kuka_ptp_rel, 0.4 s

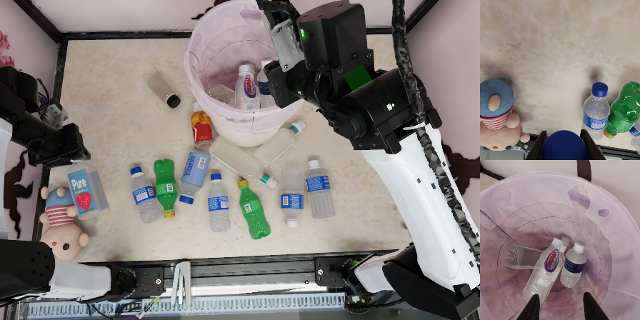R joints 32 105 122 -60 3 -1, 426 -85 329, 66 30 -69, 45 -89 5, 41. L joints 13 107 99 -89 2 -5, 310 370 157, -10 -4 -99, 31 -95 1, 30. Camera 155 -2 759, 22 -1 -98, -4 -100 1

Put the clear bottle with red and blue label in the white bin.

R: PTP_REL {A1 0.03, A2 -2.80, A3 -0.87, A4 -0.34, A5 -0.01, A6 -0.26}
R: GRIP(40.1)
L: PTP_REL {A1 -0.04, A2 0.06, A3 0.07, A4 0.01, A5 0.01, A6 -0.04}
L: GRIP(0.2)
